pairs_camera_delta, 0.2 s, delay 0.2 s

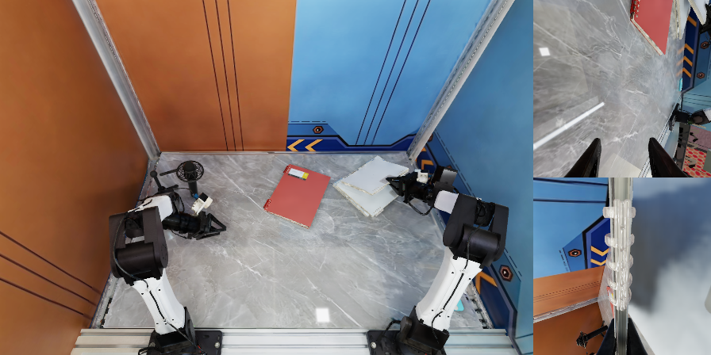R 467 12 1020, -53 -30 79, 24 84 48, 9. L -159 177 906, 81 28 51, 58 -42 -70, 45. Camera 890, 0 -63 -77

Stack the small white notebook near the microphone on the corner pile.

R: position x=+0 y=-2 z=-2 rotation rx=+0.2 ry=+0.0 rz=-0.1 grip=-5 | L: position x=+8 y=+23 z=-17 rotation rx=-8.2 ry=+2.5 rz=-1.3 grip=+1
